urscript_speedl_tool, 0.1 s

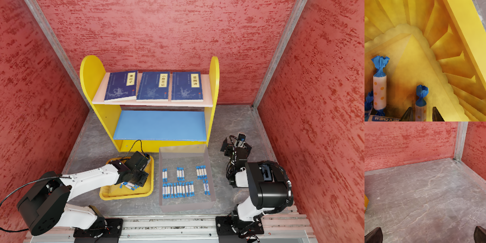R 275 772 494, 20 23 95, 98 5 -22, 93. L -211 858 330, 12 95 27, 92 -1 -39, 20. Camera 887, -1 77 63, 100 1 0

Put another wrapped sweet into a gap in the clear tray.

speedl(in_tool([0.000, 0.000, 0.000, 0.00, 0.00, 0.00]), a=5) # right
rq_move(0) # right
speedl(in_tool([0.004, 0.001, -0.002, 0.00, 0.00, 0.00]), a=5) # left
rq_move(198) # left
